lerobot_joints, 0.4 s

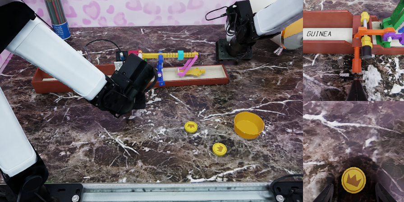R joints 13 121 72 -3 9 11, 501 -210 14, 62 -1 -79, -1 -100 1, 58. L joints -49 93 33 7 -37 -39, 295 127 37, 76 5 -65, 7 -100 0, 0. Camera -219 45 540, 70 1 -72, 0 -100 -2
{"right_j1.pos": 13.0, "right_j2.pos": 121.1, "right_j3.pos": 72.2, "right_j4.pos": -2.9, "right_j5.pos": 8.8, "right_j6.pos": 10.9, "right_grip.pos": 63, "left_j1.pos": -48.5, "left_j2.pos": 92.6, "left_j3.pos": 32.5, "left_j4.pos": 7.3, "left_j5.pos": -37.1, "left_j6.pos": -38.7, "left_grip.pos": 0}

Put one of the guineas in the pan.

{"right_j1.pos": 12.9, "right_j2.pos": 122.6, "right_j3.pos": 74.4, "right_j4.pos": -2.2, "right_j5.pos": 9.3, "right_j6.pos": 11.0, "right_grip.pos": 63, "left_j1.pos": -48.5, "left_j2.pos": 92.6, "left_j3.pos": 32.5, "left_j4.pos": 7.3, "left_j5.pos": -37.1, "left_j6.pos": -38.7, "left_grip.pos": 0}
